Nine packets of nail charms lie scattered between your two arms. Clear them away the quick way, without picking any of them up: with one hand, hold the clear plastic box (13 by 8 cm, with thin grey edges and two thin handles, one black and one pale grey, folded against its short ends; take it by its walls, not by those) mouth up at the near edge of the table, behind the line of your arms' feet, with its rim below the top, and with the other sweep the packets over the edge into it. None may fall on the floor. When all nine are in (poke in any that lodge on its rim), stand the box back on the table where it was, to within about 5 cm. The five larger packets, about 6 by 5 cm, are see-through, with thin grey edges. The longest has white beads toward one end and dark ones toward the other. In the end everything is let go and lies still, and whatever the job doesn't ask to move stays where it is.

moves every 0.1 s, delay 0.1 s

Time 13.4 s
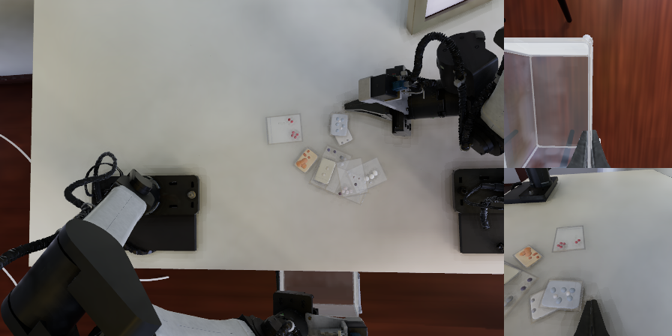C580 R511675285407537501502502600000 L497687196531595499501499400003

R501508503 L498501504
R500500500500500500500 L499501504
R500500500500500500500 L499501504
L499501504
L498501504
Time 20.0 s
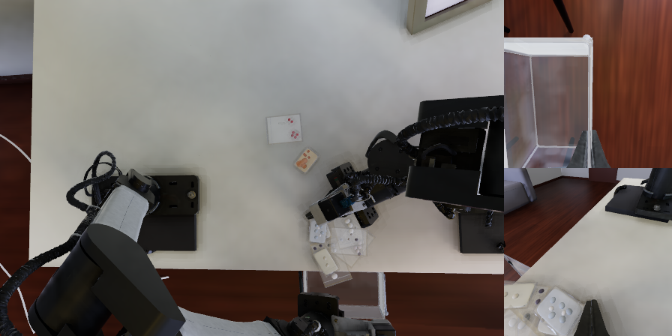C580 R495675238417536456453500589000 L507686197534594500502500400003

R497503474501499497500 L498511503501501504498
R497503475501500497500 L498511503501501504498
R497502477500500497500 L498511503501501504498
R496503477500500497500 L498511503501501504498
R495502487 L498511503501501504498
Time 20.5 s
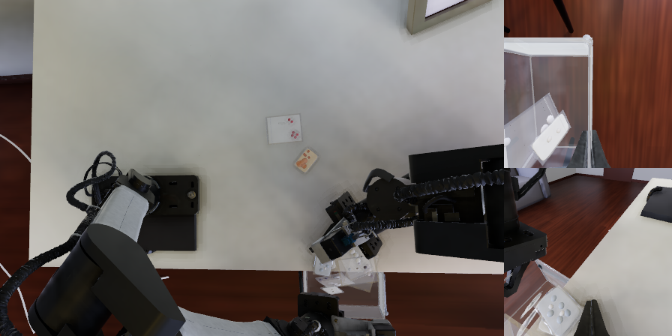C580 R497675224422537449445500584000 L507686197534594500502500400003

R495502488501502498500 L498511503501501504498
R495504489501502498500 L498511503501501504498
R495504486 L498511503501501504498
R495504491501502498500 L498511503501501504498
R494504495501503498500 L498511503501501504498
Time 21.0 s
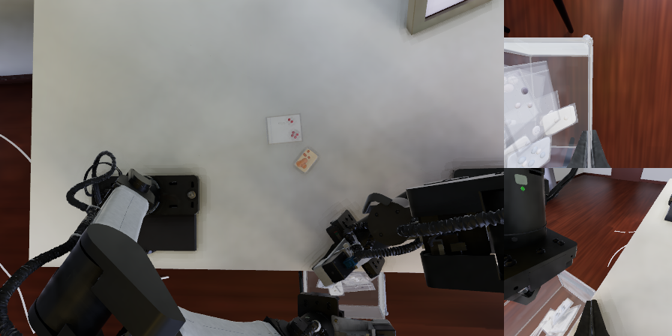C580 R498675216425537445441501581000 L507686197534594500502500400003

R494506496501503498500 L498511503501501504498
R494506494501503498500 L498511503501501504498
R495506494502502498500 L498511503501501504498
R495507495502502497500 L498511503501501504498
R495507495502502497500 L498511503501501504498
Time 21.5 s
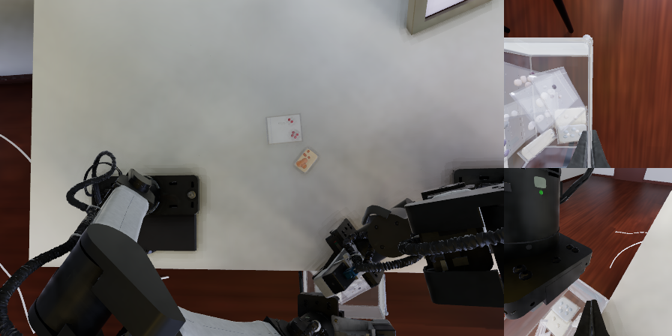C580 R498675213426537444440501580000 L507686197534594500502500400003

R495509496502503497500 L498511503501501504498
R496509498502503497500 L498511503501501504498
R496511501501504497500 L498511503501501504498
R496512503501504496500 L498511503501501504498
R496512503502504496500 L498511503501501504498
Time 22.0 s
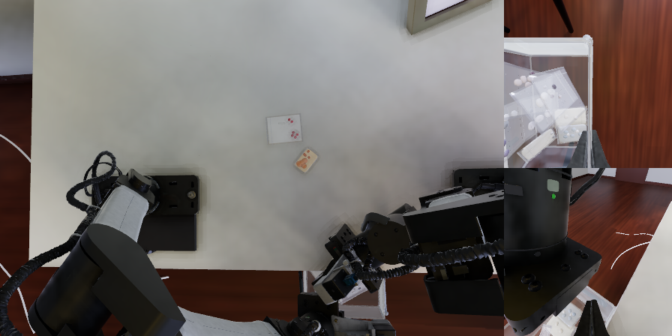C580 R498675211426536443439500579000 L507686197534594500502500400003

R500500500500500500500 L498511503501501504498
L498511503501501504498
L498511503501501504498
L498511503501501504498
L498511503501501504498
L498511503501501504498
L498511503501501504498
L498511503501501504498
L498511503501501504498
L498511503501501504498
L498511503501501504498
L498511503501501504498
L498511503501501504498
L498511503501501504498
L498511503501501504498
L498511503501501504498
L498511503501501504498
L498511503501501504498
L498511503501501504498
L498511503501501504498
R500495510500502500500 L494511498501501504498
R500489521500504500500 L490511492501501504498
R495478536500507500500 L480511493501500504498
R489468547500509501500 L471511494501500504498
R480470550500508502500 L468511498501500505498
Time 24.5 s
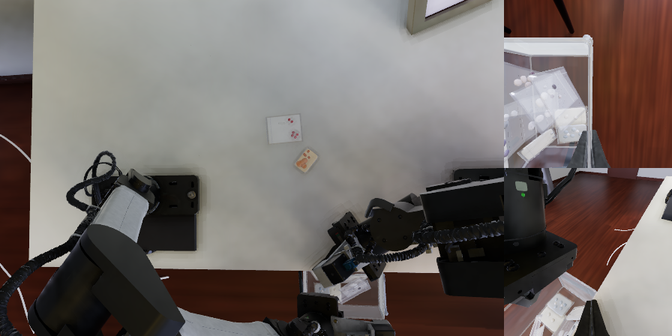C580 R497673219422537449446502584000 L506686197534594501502501400003

R478483550501506500500 L470507499499500505498
R475498549501505497500 L481502501498499503498
R472499549501505498500 L488500505498499503498
R474497551501504500500 L489503504499499504498
R478498553501505501500 L489504504500500505498
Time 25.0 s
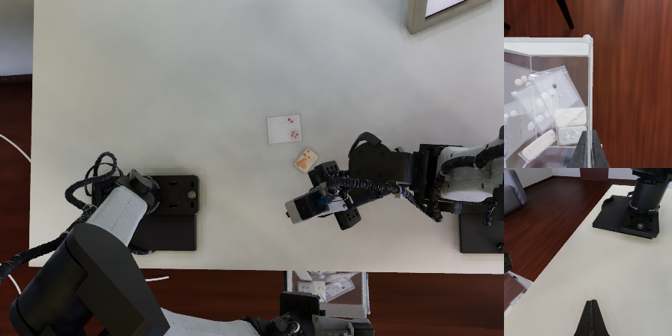C580 R486667243414537464462502592000 L500687197534594501501500400003

R486500556501505500500 L489505504500500505498
R491498556501505501500 L489505504500500505498
R494496558501505501500 L489505504501500505498
R496496558501505502500 L489506504501500506498
R497496557501504501500 L489506504501500506498
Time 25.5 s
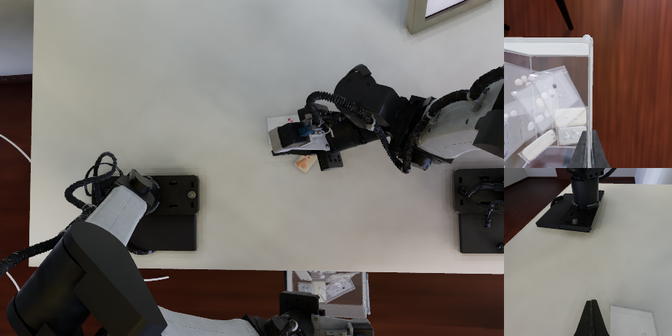C580 R481669268410539478477503597000 L500687197535594500501500400003

R497496556501504501500 L489506504501500506498
R497504540 L490505504501500505498
R497512525501499502500 L490505504501500505498
R498516508501497501500 L491505504501500504498
R496508503502496504500 L492504504501500504498
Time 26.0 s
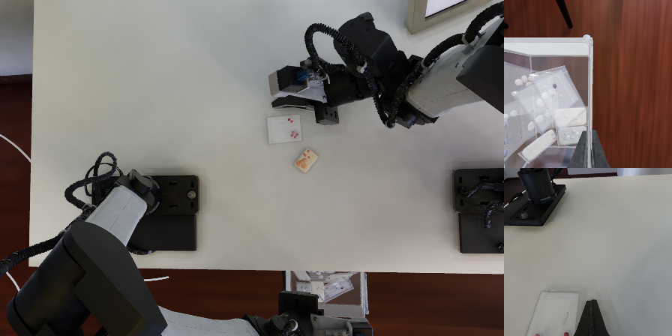C580 R482674286410542486487505599000 L499687197534594500501499400003

R493497505505496507500 L494504504501500503498
R494500505504497505500 L495503504502500503498
R495500505503498504500 L495503504502500503498
R496500505503499502500 L495503504502500503498
R497500505 L495503504
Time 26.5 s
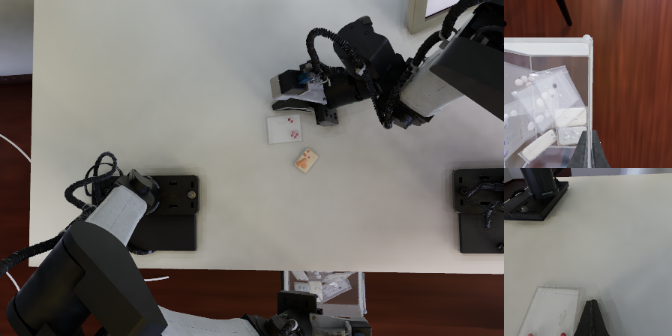C580 R481675286409539484484504599000 L499688196532595499501499400003

R497500505 L496503504
R497500505 L496502504
R497500505 L496502504
R498500504 L496502504
R499500504 L496502504
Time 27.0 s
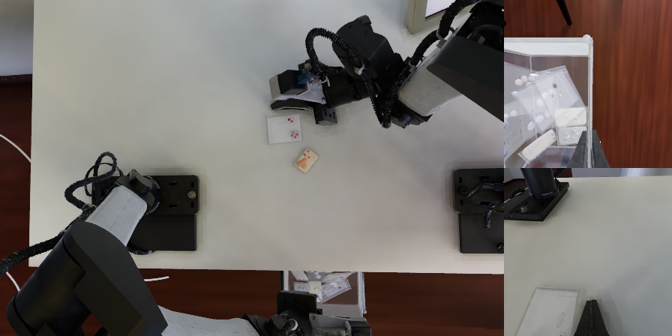C580 R480675286409538484484502599000 L499688196532595499501499400003

R500500503 L496502504
R500500503 L496502504
L496502504
L496502504
L496502504
